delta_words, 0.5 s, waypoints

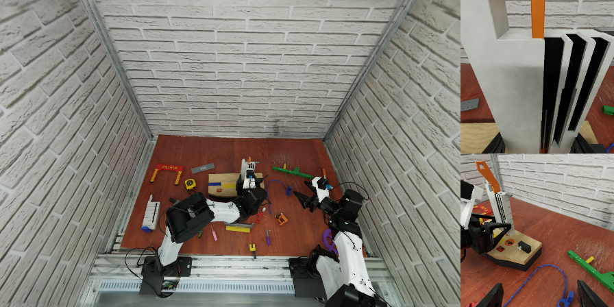R 316 705 370, -62 22 75, 77 -1 64, 70. L 94 772 466, -1 20 98, 100 0 1, 60. Camera 915, 1 79 62, 100 -2 0

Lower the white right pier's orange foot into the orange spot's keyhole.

R close 1 L right 2 down 27 ccw 2 tipleft 1 close 41
